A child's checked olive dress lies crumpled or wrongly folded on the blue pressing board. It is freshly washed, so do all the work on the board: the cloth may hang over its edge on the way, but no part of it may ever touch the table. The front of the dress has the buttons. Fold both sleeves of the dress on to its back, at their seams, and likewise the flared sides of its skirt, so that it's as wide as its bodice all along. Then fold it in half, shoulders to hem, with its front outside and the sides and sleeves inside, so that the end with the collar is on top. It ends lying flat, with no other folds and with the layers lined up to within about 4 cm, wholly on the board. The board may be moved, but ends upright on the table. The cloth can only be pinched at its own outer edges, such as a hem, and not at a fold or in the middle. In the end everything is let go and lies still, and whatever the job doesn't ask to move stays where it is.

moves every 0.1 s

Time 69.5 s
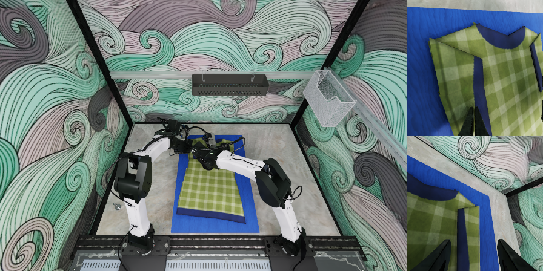C549 R529686388544543579573432496055 L487697390556578528582450472006

R499466493497492505500 L503440497508507497515
R500468486495486508500 L505442494514513495510
R500480480493480510496 L507451486516517494523
R495492480492478512500 L509453483519520492515
R490502477491476512495 L510454478521521491518
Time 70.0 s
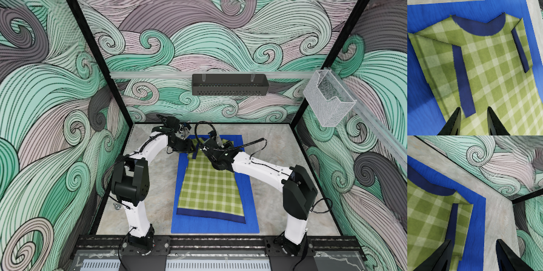C549 R532675380525551582579440513051 L488690383560578521577452459034

R488506474490475512500 L510455474521522490511
R488504467491476512500 L512455470522521490511
R488501463492476513500 L513456467522521489505
R487500471494481511500 L512458475520516490500
R487502469494483510500 L514460476520516490500
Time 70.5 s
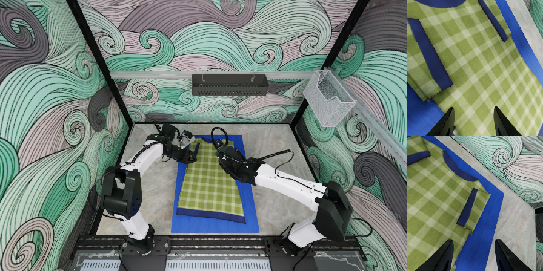C549 R533675367498561579580453538050 L488688369567573515565453440047

R485504465493483509500 L515462473520515490500
R487507459493483508500 L516465468519516490500
R489504457493482509500 L518464466520516489500
R491504455493482509500 L519463468521516489500
R492506456492483508500 L518466468520516489500
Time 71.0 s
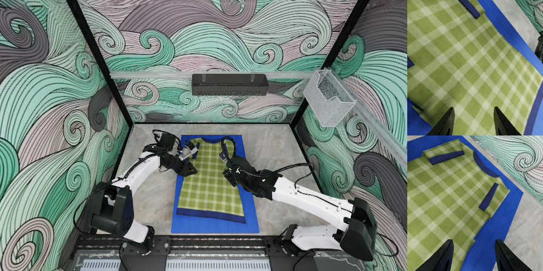C549 R533675351476564573575464556050 L490687352571570509553456427047

R491507454492483508500 L518466467520516489500
R492508453491483507500 L518467467520516488500
R493509454491483506500 L518468467519516488500
R494509453491483507500 L518469466519516488500
R494510452491483507500 L518470466519516488500
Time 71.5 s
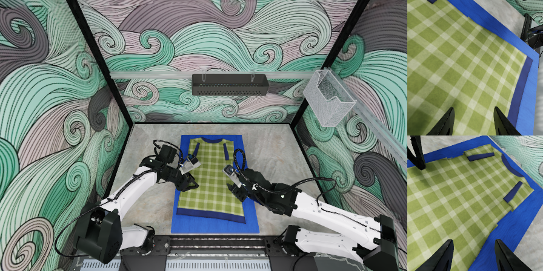C549 R532675336457564563566474571050 L493687337574568503539461417047

R495510454491484506500 L516472467518515488500
R495511454490482507500 L516473467518517488500
R495512453489481508500 L517476466518518487500
R495512463490485506500 L516476475516515488500
R494513464489483506500 L515479477516516487500
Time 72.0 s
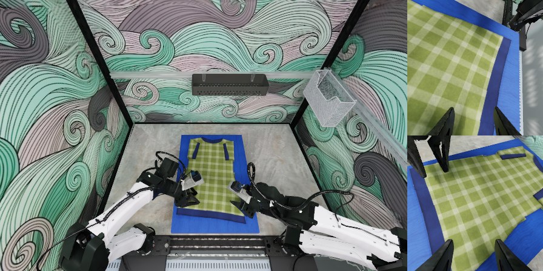C549 R533678318438563547550486585050 L495688320576565494520468407047

R493513468489483507500 L515479482517516487500
R494513472491484506500 L514480485516514487500
R493510475492483507500 L514480487516515486500
R492508480493483508500 L514479491516515486500
R492508482493483508500 L514479492516515486500
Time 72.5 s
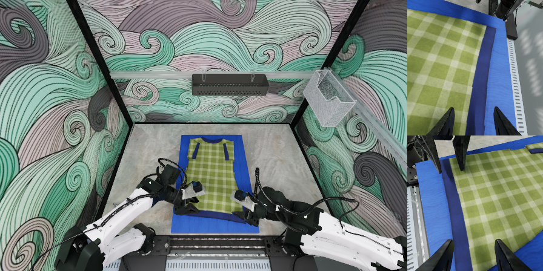C549 R534684310428562529536498593050 L496691313576564487505475403047

R491504485495486506500 L514477496514512486500
R490501486496486507500 L513477497514511486500
R490500487496487507500 L513476498513510486500
R493503488496488506500 L513477496513511487500
R493502487496488506500 L513477496513511487500
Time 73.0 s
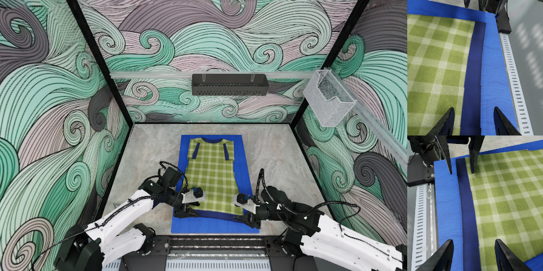C549 R533686306421559518525504597049 L497693310575563483495480402047

R493501487496488506500 L514477496512511487500
R493501489496489506500 L513478498511509487500
R493499492497491505500 L513476500510507487500
R493498494498493504500 L512475502509505487500
R494496495498495503500 L512474503509504488500
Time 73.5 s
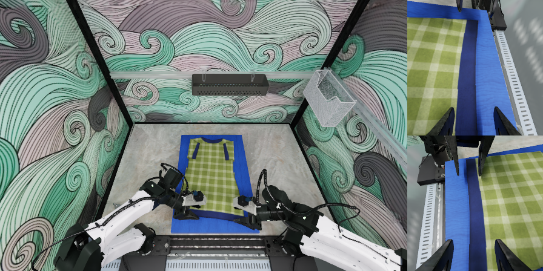C549 R533687304418556511517507598049 L497694308575563480489483402047

R494497496498496502500 L512474504508504488500
R495498497498497502500 L512474504508504488500
R495498498499497502500 L511476504507503489500
R496499498499498501500 L509481504506502492500
R498500499 L506486504504501495500
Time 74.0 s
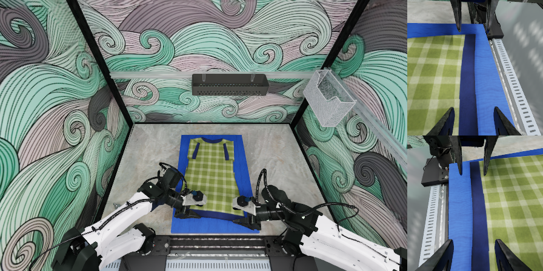C549 R532686303417554508515508599049 L500689308580557482485490402047

L503492503502500498500
L501498502
hold
hold
L499502500
L499502500
L499502500
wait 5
R502508499 L500509497500497501500
R505516498 L501516495500495500500
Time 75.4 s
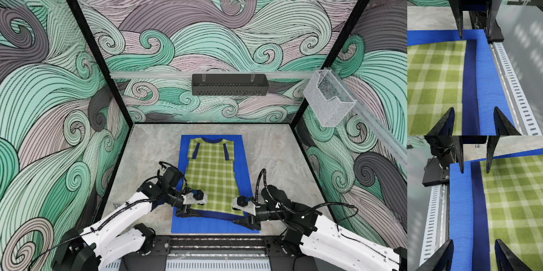C549 R532687303417555507514508599049 L501688308581556482485491402047

R505516498 L500516495500495500500
R503517499 L500518500500495500500
R500512501 L501515505501496500500
R499513501 L501517505
R500512501 L501517503
